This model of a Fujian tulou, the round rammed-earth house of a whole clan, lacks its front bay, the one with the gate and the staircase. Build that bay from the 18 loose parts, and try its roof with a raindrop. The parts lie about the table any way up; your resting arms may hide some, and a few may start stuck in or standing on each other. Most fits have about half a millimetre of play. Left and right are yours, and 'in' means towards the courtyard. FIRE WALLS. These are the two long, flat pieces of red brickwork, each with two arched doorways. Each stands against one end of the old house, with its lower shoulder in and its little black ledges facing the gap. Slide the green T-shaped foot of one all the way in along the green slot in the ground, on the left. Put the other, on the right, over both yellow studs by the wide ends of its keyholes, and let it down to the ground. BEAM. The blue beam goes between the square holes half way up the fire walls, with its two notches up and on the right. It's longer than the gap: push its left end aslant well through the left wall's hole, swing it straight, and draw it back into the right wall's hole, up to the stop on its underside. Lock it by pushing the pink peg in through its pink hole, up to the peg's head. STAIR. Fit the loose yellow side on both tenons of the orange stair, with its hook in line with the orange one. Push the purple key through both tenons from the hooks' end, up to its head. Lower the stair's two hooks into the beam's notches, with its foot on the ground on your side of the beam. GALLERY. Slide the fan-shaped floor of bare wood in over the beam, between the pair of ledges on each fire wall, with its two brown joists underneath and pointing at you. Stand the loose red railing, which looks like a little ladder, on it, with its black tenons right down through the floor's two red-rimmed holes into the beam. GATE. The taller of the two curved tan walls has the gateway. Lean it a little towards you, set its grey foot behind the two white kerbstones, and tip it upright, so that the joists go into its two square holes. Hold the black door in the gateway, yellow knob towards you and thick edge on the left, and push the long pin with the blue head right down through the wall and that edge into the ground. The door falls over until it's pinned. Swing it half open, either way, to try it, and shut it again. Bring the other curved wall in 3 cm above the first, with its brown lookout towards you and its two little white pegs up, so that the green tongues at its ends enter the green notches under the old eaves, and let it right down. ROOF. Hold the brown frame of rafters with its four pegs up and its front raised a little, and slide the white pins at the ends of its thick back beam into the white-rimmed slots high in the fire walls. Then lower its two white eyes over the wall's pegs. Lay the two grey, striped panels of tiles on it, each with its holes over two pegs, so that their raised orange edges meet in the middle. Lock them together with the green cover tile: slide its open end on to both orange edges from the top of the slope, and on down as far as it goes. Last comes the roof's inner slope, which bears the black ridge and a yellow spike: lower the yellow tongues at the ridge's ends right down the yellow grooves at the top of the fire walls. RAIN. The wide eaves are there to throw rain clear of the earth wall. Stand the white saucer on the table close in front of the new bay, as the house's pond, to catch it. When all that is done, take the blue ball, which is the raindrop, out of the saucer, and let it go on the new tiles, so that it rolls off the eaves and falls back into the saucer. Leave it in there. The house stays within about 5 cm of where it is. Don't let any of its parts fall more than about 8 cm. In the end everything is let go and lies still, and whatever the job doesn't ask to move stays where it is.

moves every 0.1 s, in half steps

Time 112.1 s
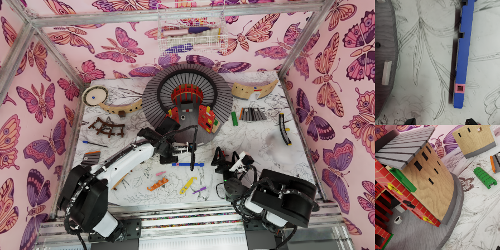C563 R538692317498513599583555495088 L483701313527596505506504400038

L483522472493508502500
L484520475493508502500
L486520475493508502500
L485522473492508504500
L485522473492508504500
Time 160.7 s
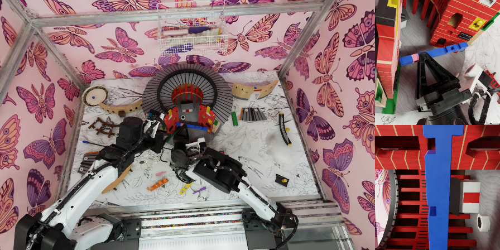C563 R494698350520499598501600501012 L478673328561560552578468446021

R500496506500498504490
R500496506500496504490
R499496508503496503490
R497494507502494505490
R495494507502494505490
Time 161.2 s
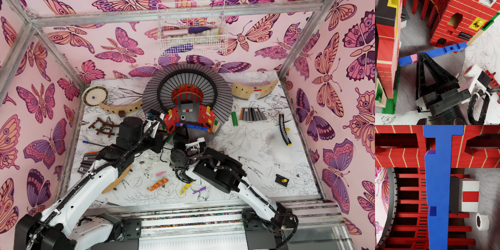C563 R493699350519499598501600501012 L478673328561560552578468446021

R495494507502492505490
R495494507502492505490
R495494507502492505490
R495494507502492505490
R495494507503492503490
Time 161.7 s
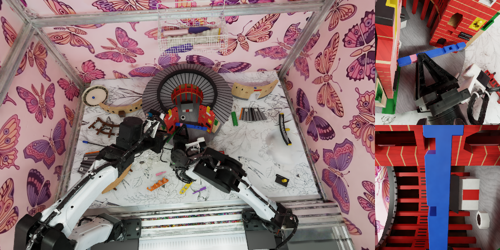C563 R493699350518499598500600501012 L478673328561560552578468446021

R496492505501494503490
R494492504
R494492504
R494492504
R494492504
R495492502
R494492504
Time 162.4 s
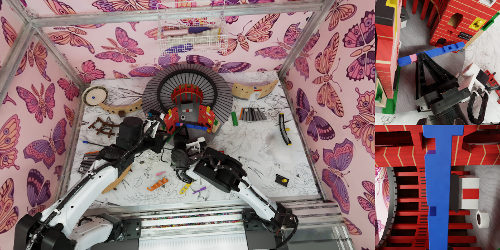C563 R493699351517499599499600501012 L478673328561560552578468446021

R495492502
R495492502
R495492502
R495492502
R495492502
R495492502
R500494500502500501490
R506494496
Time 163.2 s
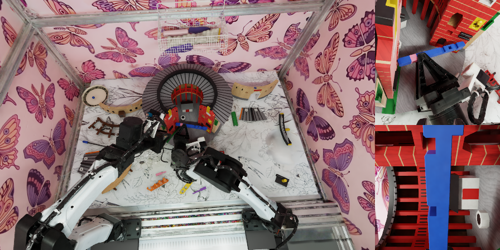C563 R493699351517499599499600501012 L478673328561560552578468446021

R506494496
R507492494502504501490
R507488492502506501490
R507488492502508501490
R507490492502506501490
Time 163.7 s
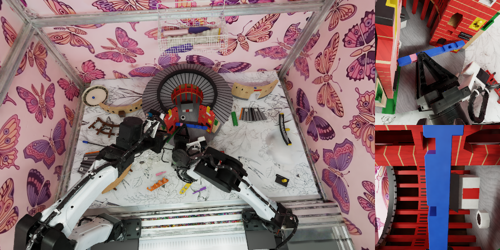C563 R493699351515499599500600501012 L478673328561560552578468446021

R505490491502506501490
R505490493501506503490
R503490493501506503490
R504492495501506503490
R503492497501506503490
R503492497501506503490
R503490497501506503490
R503490497501506503490
R503490497501506503490
R503490497501506503490
R503492497501506503490
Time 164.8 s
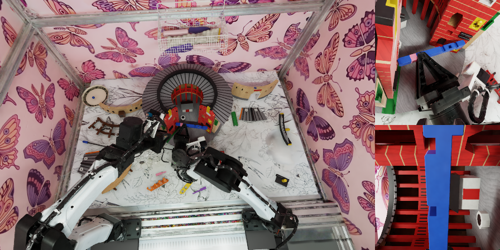C563 R493699351516499599501600501012 L478673328561560552578468446021

R503492497503506503490
R503494497
R503496497
R503500497
R505504498
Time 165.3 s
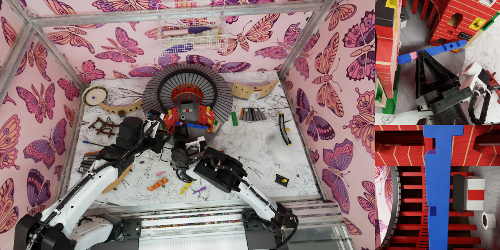C563 R493697351518498598500600502012 L478673328561560552578468446021

R505504498
R504504500
R503504499
R503508499
R502510501
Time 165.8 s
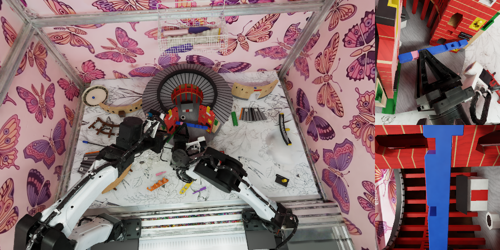C563 R494696351518497598497600504012 L478673328561560552578468446021

R502512501
R502512501
R501512498
R502512501
R502512501
R500510500
R503510499
R501508498
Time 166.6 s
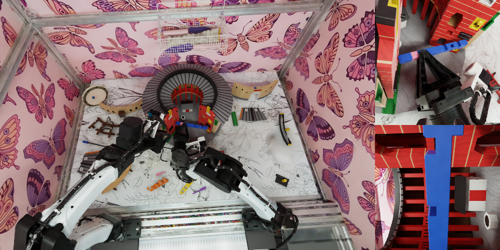C563 R494697351518497598499600503012 L478673328561560552578468446021

R503508499
R500506500
R500506500
R500504500
hold
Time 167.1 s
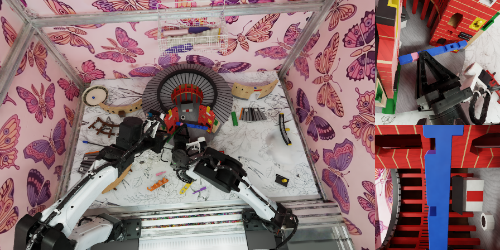C563 R494698351518498598499600502012 L478673328561560552578468446021

hold
hold
R500496500
R499494502501500503490
R500494500
R500494500
R500494500
R500494500
R500494500
R500494500
R500494500
R500496500
R500494500
R500496500
R500496500
R500496500
R500496500
R500496500
R500496500
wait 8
R501498498
hold
R498498499498500499490
R498498499
hold
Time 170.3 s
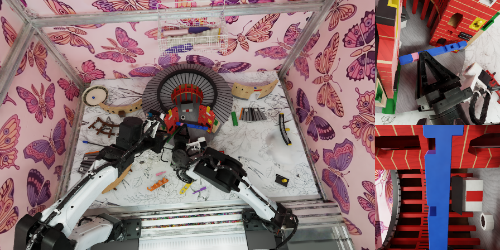C563 R494698350518498598498600502012 L478673328561560552578468446021

hold
hold
hold
hold
hold
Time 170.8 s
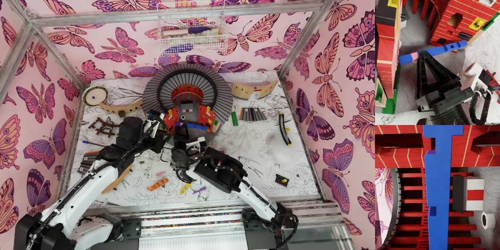C563 R494697350518498598499600502012 L478673328561560552578468446021

hold
hold
hold
R501500498
hold
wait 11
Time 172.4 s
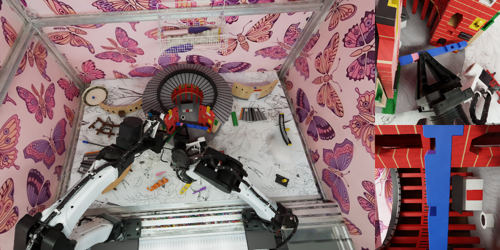C563 R494697350518498598499600502012 L478673328561560552578468446021

hold
R499500502501498498490
R499500504
R499500504
R497502503499496497490
R494502504
R494502504
R492502505499494497490
R492504505499494497490
R492504505499494497490
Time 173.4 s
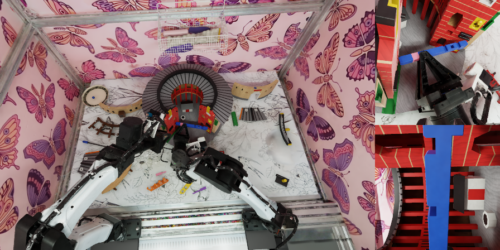C563 R493697350517498598498600502012 L478673328561560552578468446021

R492504505499494497490
R494504504
R494504504
R497502503
R497502503
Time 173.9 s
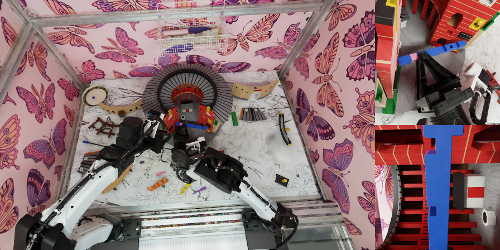C563 R493697350516498599498600502012 L478673328561560552578468446021

R495502502
R495502502
R496502500
R496502500
R494502500
R496502500
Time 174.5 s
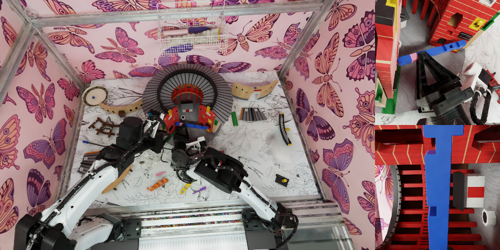C563 R493697350516498599498600502012 L478673328561560552578468446021

R496502500
R496502500
R496502500
R499504502
R501506503499500497490
R499506502
R500506500
R500506500
R500508500500500496490
R498508499
R498508499
R497508501
R497508501498498495490
R496508500
R494508500
R493508502
R493508502
R493506502499496497490
R493506502
R492506504
R492506504
R493506502
R493506502
R491506501
R493506502
R493506502
R493506502
R493506502
R493506502
R493504502
R493506502
R493506502
R493506502
R493506502
R495506502
R497506501499498497490
R500506500499500497490
R500506500
R500506500
R502506501499502497490
R502506501
R502506501
R502506501
R500506500
R500506500
R502506501
R502506501
R502506501
R502506501
R502506501
R502506501
R502506501
R502506501
R502506501
R502506501
R502506501
R500506500
R500506500
R502506501
R502506501
R502506501
R504506500
R506506500499504497490
R506506500
R507506498499506497490
